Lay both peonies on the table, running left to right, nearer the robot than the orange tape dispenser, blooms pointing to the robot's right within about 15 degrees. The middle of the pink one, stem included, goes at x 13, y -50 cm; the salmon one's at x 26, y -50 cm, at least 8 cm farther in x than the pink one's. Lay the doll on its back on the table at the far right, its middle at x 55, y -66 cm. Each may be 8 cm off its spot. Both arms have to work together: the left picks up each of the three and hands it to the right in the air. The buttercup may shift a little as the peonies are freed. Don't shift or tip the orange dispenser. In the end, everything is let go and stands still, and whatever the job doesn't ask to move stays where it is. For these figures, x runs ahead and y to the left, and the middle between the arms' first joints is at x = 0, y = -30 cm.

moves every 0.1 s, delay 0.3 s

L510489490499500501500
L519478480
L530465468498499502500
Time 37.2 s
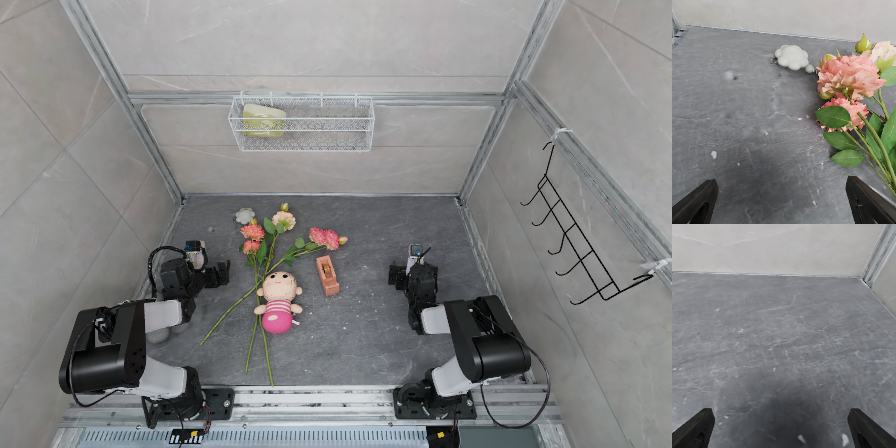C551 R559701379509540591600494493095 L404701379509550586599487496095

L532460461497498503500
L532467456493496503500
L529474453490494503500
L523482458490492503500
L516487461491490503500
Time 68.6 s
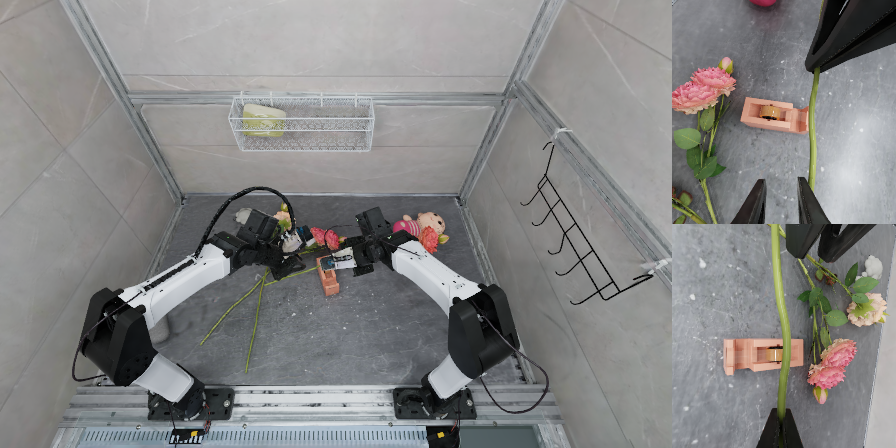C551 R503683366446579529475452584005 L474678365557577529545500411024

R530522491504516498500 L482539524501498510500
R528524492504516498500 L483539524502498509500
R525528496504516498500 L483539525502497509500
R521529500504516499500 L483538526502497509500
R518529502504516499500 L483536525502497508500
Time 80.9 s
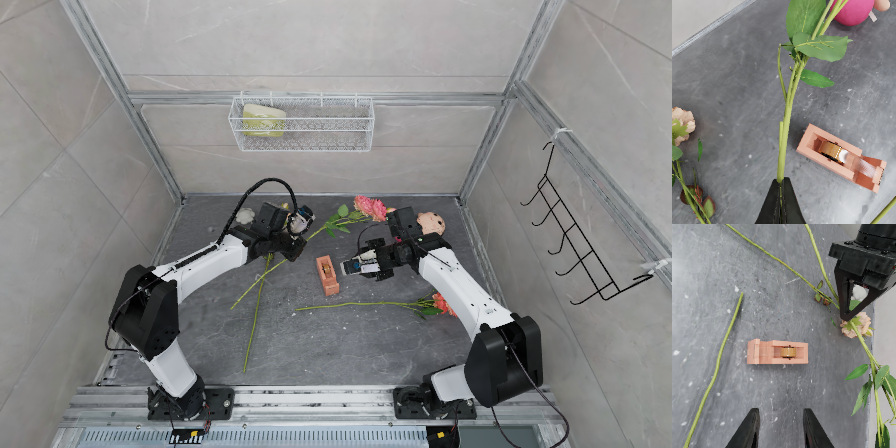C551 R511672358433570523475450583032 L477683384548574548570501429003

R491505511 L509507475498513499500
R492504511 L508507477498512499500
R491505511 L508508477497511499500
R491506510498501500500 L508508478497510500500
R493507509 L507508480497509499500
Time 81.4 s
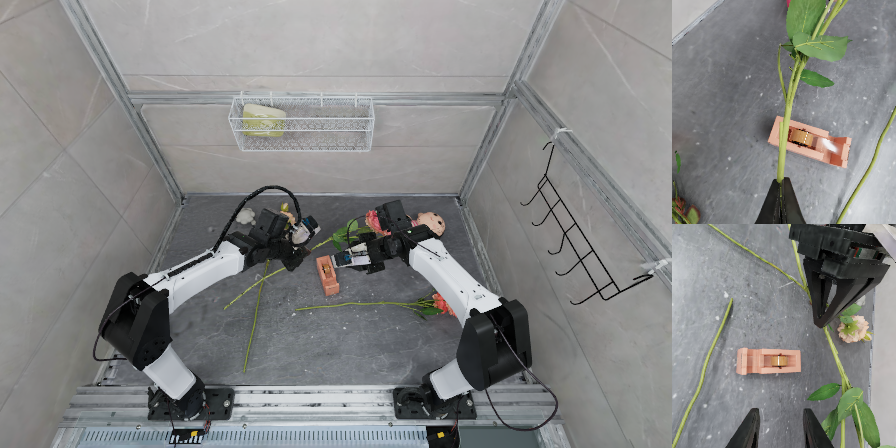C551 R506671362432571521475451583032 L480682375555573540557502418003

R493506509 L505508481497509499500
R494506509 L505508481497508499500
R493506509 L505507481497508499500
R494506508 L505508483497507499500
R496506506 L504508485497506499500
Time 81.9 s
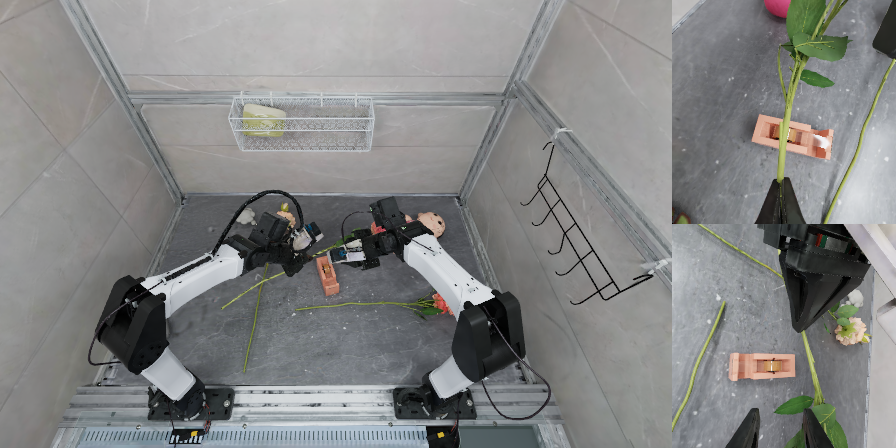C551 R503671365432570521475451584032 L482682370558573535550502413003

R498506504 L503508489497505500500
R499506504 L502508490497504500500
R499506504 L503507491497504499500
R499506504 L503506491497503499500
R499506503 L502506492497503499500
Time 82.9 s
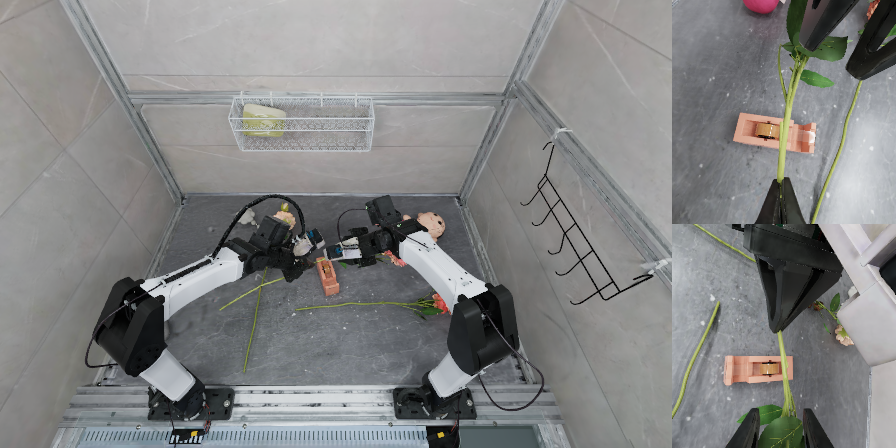C551 R501673367433571521476452584032 L483684366561574529543499410003

hold
L499502500
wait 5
R494510502
R487519505500501500500
R485526506
R488530507500503500500
R492524507500503500500
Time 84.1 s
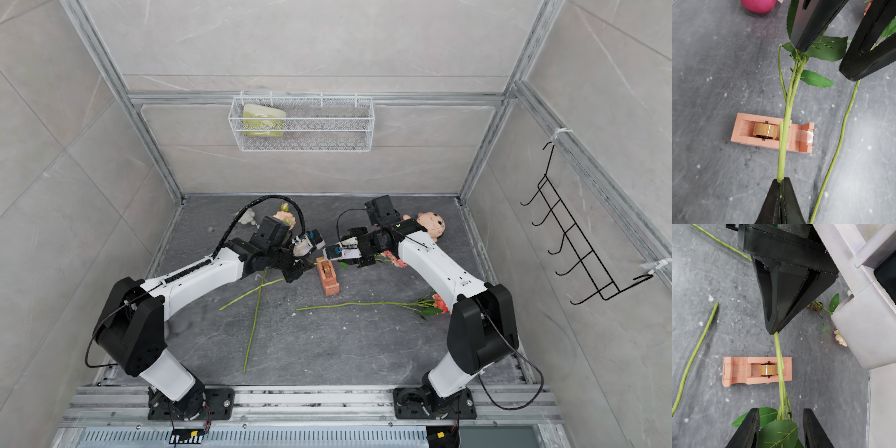C551 R500673368432571521476452584032 L483684365561574528543499410003

R494518508501503501500
R496511506501502501486
R498510504501502501486
R499507502500501500479
R500505500500501500487
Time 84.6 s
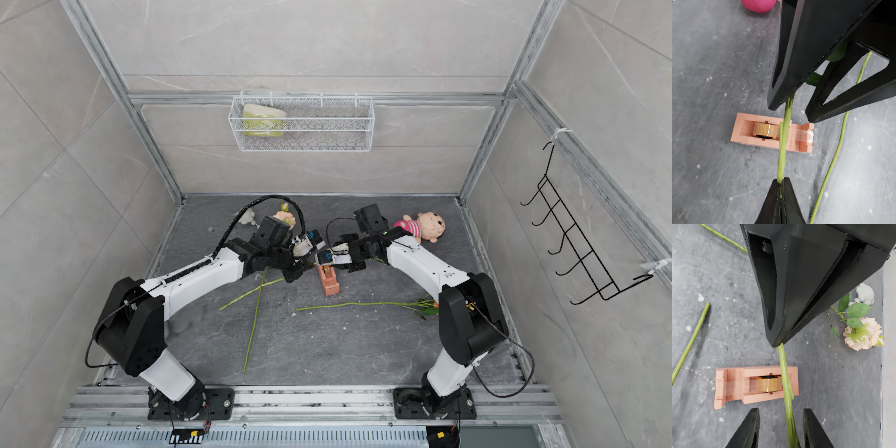C551 R496682369433571522477452585029 L483684365561574528543499410003

R502503498499500499495
R503502497
R503501496
R504500496
R504500496499500499505 L500499501501500500527
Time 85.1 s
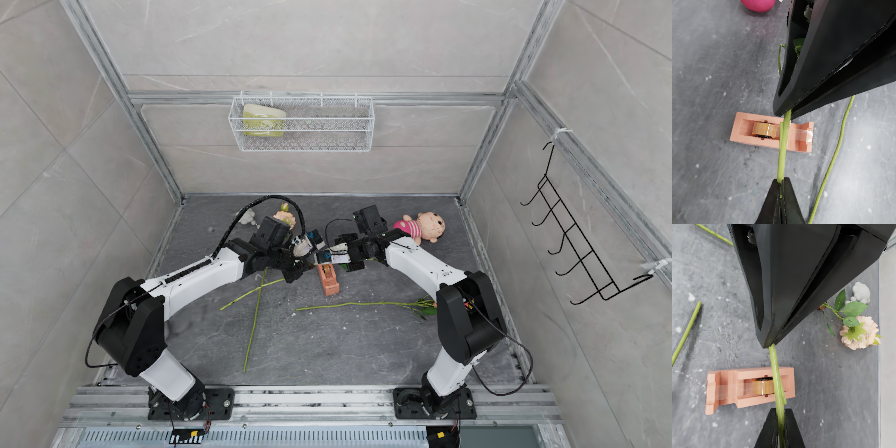C551 R495683371433570523479451585006 L483684365561574528543498410003

R504500496 L500499501501500500527
R503499497 L500499501501500500516
R503499497
R503499498
R503498498
R502498499 L491489496
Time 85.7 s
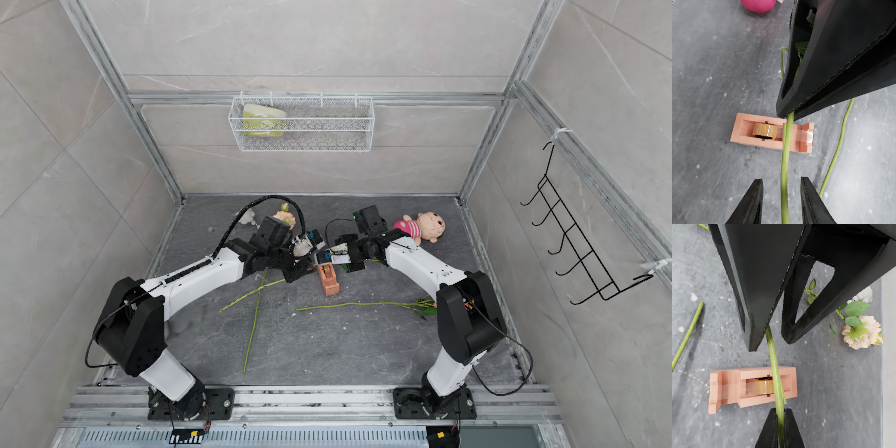C551 R495683370433571523478452585006 L483684365562574528543499410029

R502498499 L482477492
R501497500 L483477491
R508501492 L481469490
R515506483499501501500 L483466490
R517508480 L484464490
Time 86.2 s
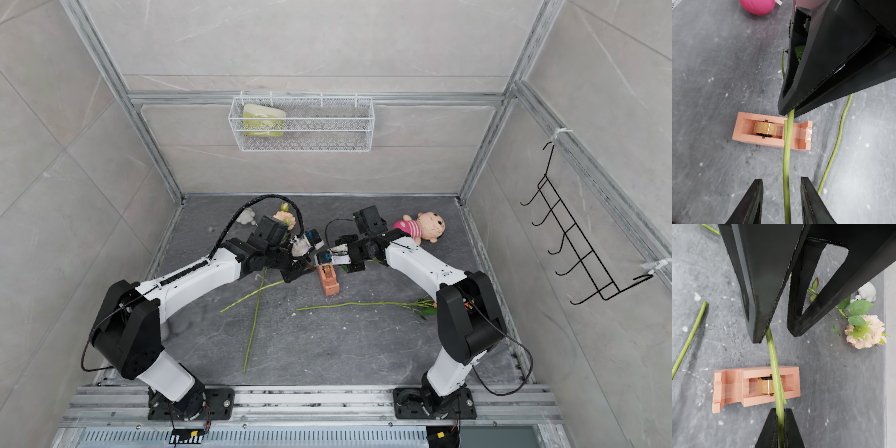C551 R495684370433571522478453586006 L482681364562573529543500409029

R519509478498502502500 L487458490
R520510476498502503500 L490458489
R522512471497502504500 L491459489497501500500
R513506480499501504500 L493472490496501500500
R512506481499501505500 L494485491496501500500
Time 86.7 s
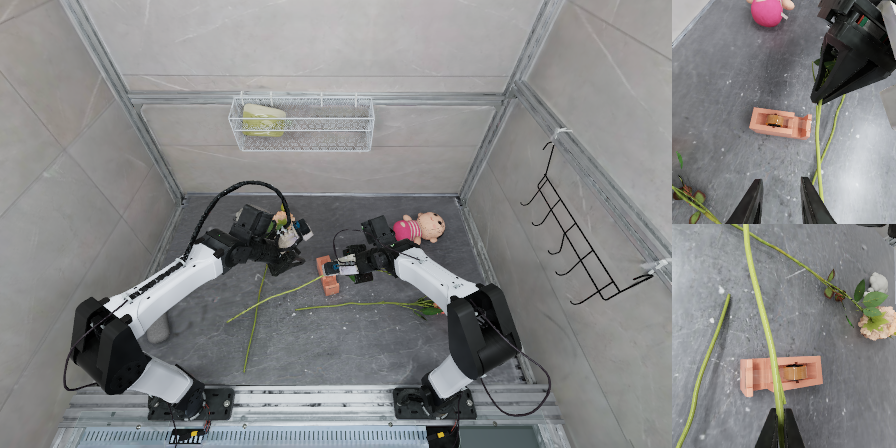C551 R502687362435573522480456587006 L476668363561573531544502410029

R514508478498501505500 L495495491495501500500
R521513470496501505500 L497497493496501500500
R514508479497500504500 L498495495
R513508478497500504500 L499494497
R514511474496500504500 L500494498
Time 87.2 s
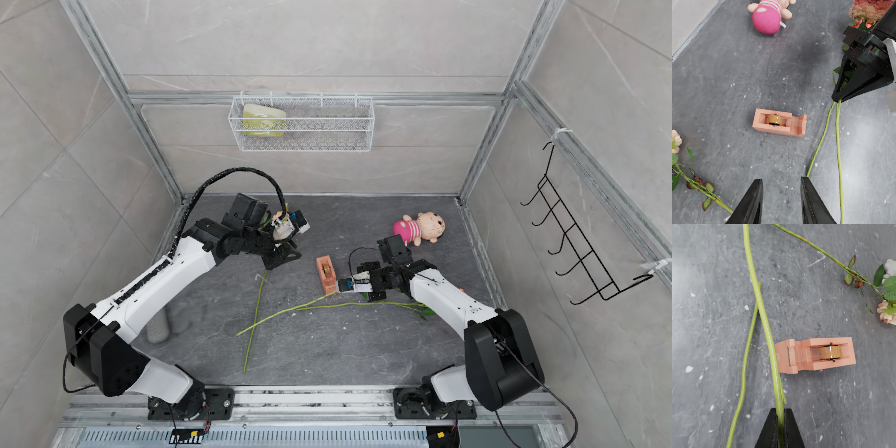C551 R511692351435572522484458589006 L474661361560574530543501410029

R521516466495501504500 L500495499
R514510475496500504500 L500497499
R513512475495499504500
R514516473494499504500
R519522465493500504500
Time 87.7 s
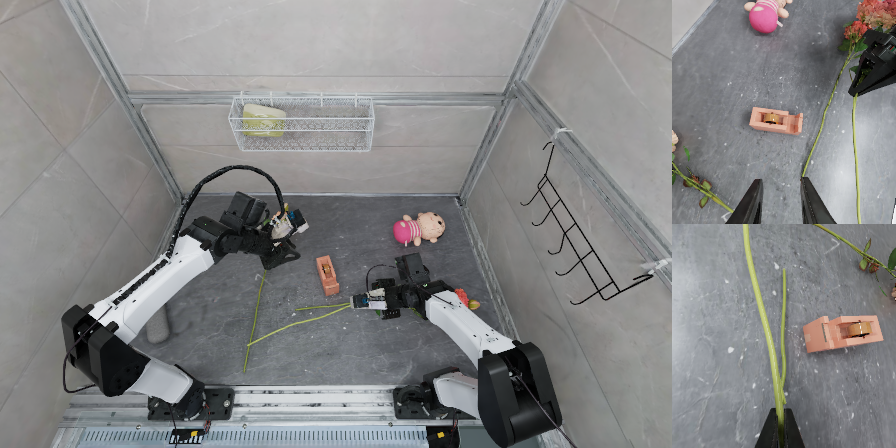C551 R520696342434572524490460591006 L474660360561574528543499410029

R513515472495499504500
R511516473495498504500
R512520473495498505500
R516528468493500505500
R509520474494499504500
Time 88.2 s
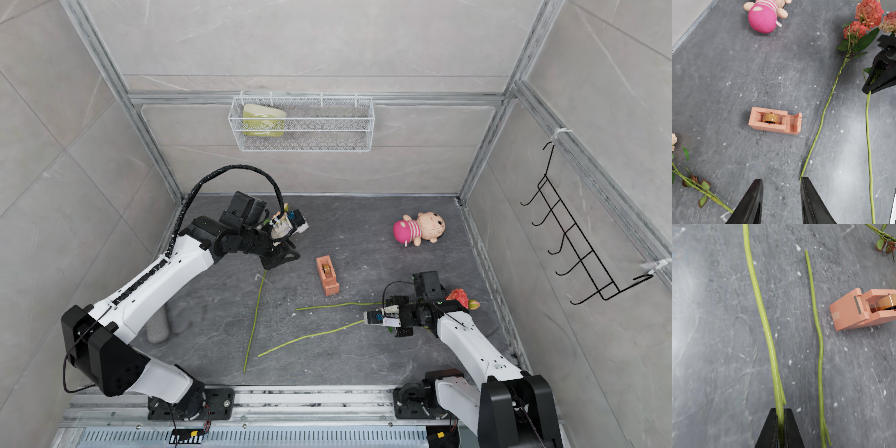C551 R528702333434571524494463593006 L474660360561574528542499409029

R506520476497497504500
R506524478499496504500
R508528478498497504500
R503518485499496504500
R497506493501495504500
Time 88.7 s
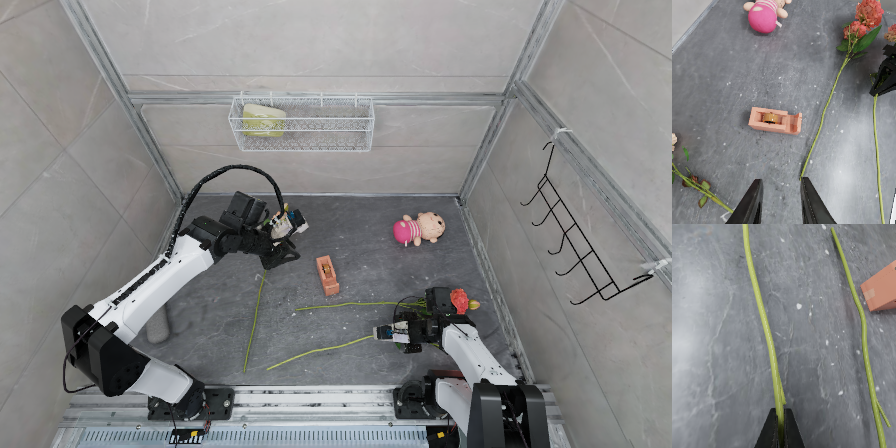C551 R534711325434572522497468595006 L474660360561574528542499409029

R495499497502496504500
R495498497501498504500
R495498496499499504523
R494498495498499504523
R495498495498499504514
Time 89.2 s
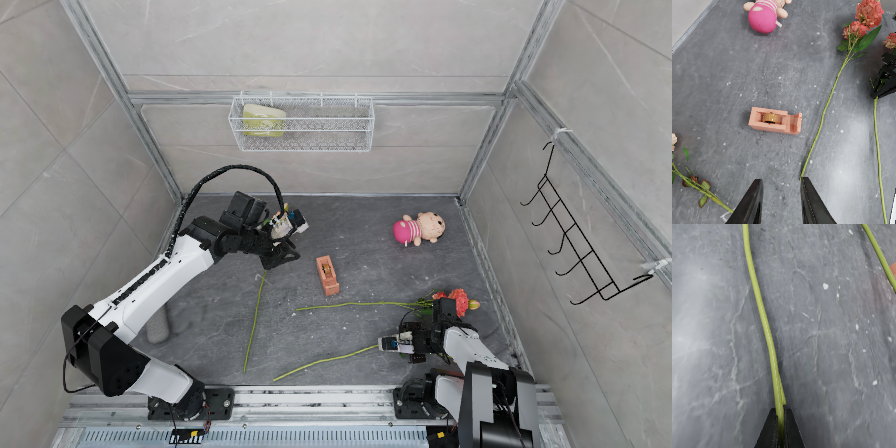C551 R537717322433572521495468595006 L474660360561574528542499409029

R497499496498499503500
R502489496
R507478496
R506469500498507503500
R502466502500513506500
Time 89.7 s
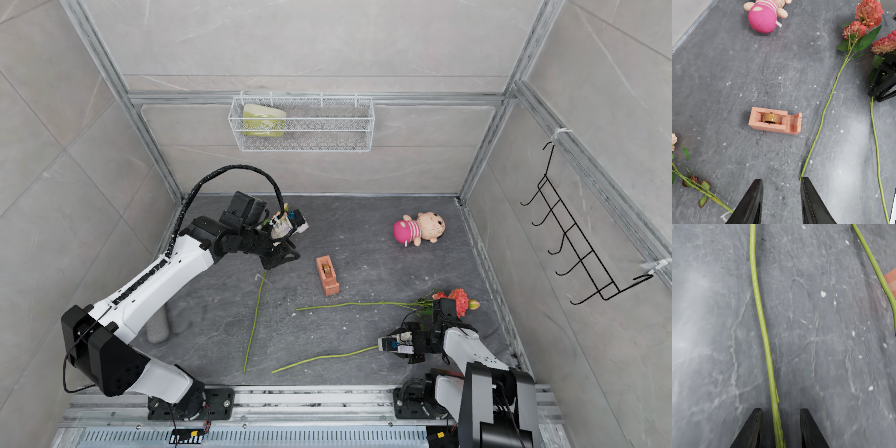C551 R536717321431570521495467594028 L474660360561574528542499409029

R496471499498516508500
R494476499495518509500
R495481500492517509500
R496489499491513508500
R496492499492511507500
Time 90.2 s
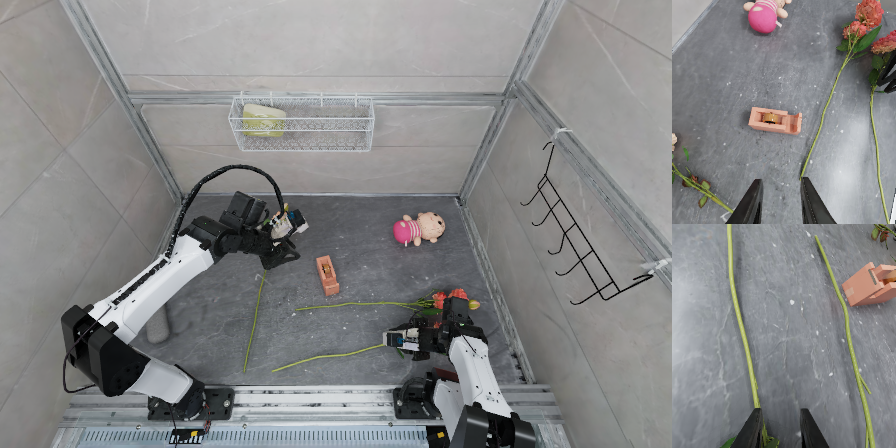C551 R538706323432566533505459591028 L474660360561574528542499409029

R497492501494510506500
R497491502496510505500
R498492502495510505500
R498492503496510504500
R499493504496510504500
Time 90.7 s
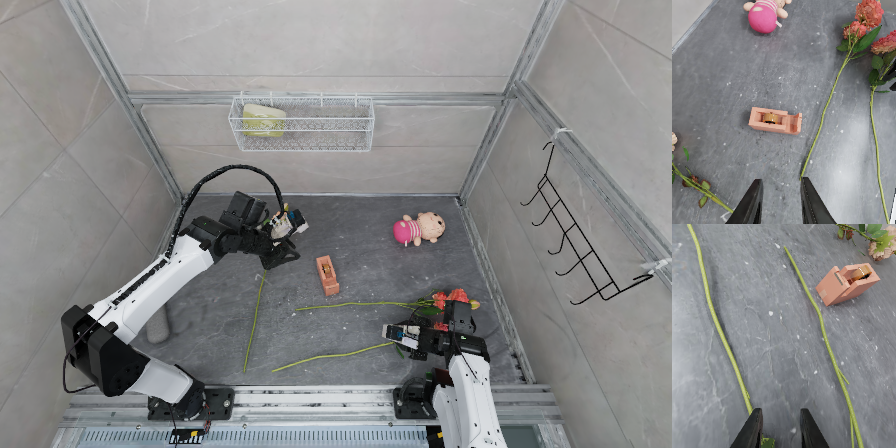C551 R537700324433562541521462590028 L474660360561574528542499409029

R501496504497508502500
R503499504497506500500
R503501504498505499500
R503501504499504499500
R503501504499503498500
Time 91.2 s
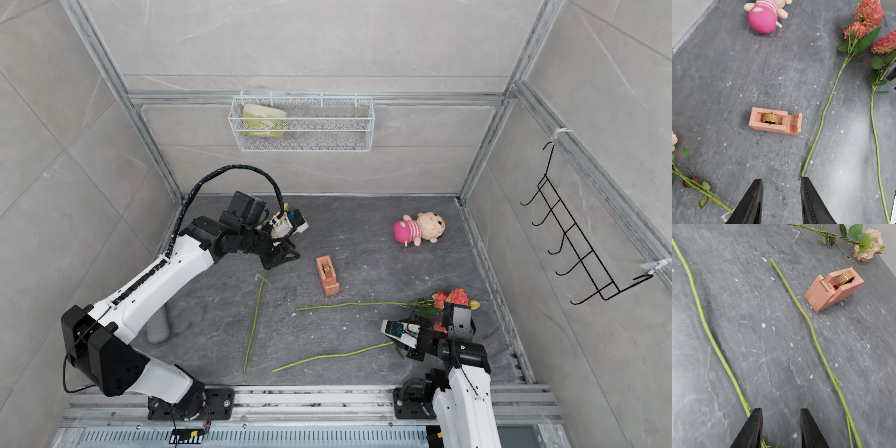C551 R536697324433558545530466589028 L474659360561574528542499409029

R504502504499503498500
R503501503
R502500503
R501500502
hold
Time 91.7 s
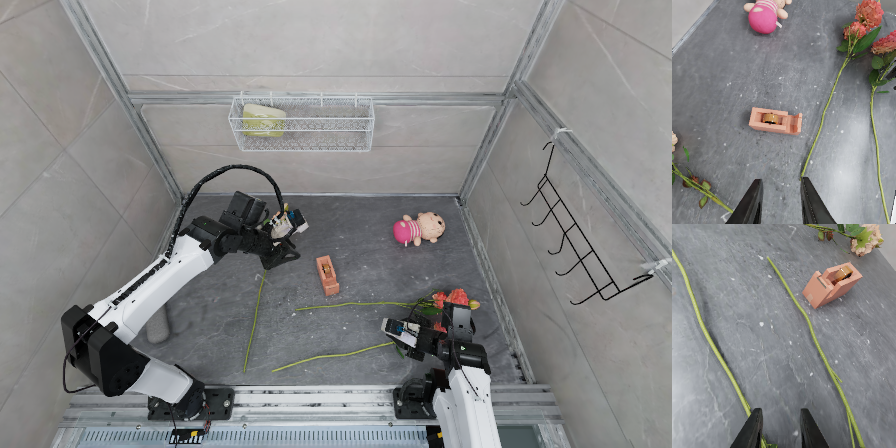C551 R536697324434559546533467589028 L474659360561574528542499409029

hold
hold
hold
hold
hold
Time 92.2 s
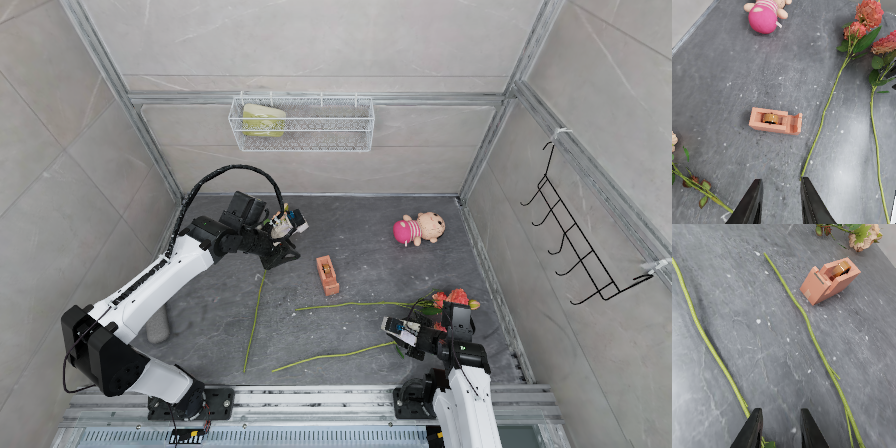C551 R536698325435560547534467588028 L474659360561574528542499409029

hold
hold
hold
hold
hold
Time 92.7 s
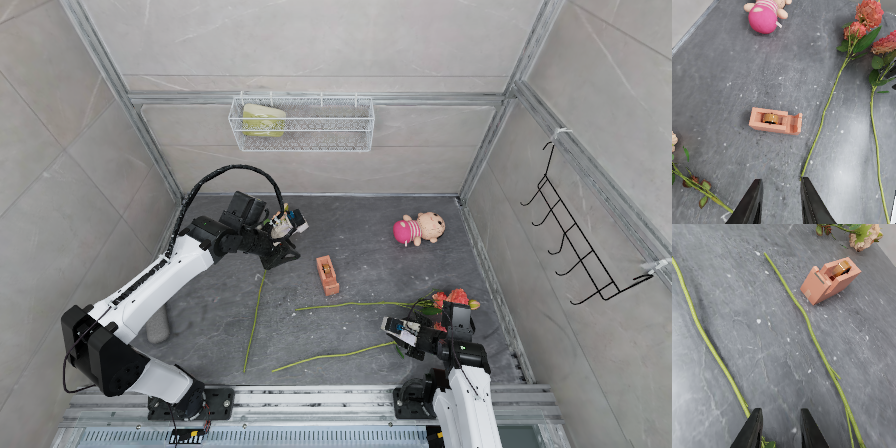C551 R536698325435560547534468588028 L474659360561574528542499409029

hold
hold
hold
hold
hold
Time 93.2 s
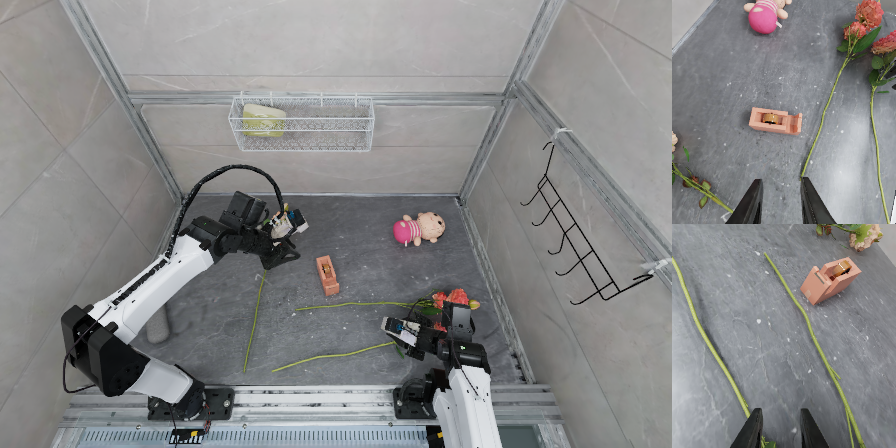C551 R536698325435560547534468588028 L474659360561574528542499409029

done
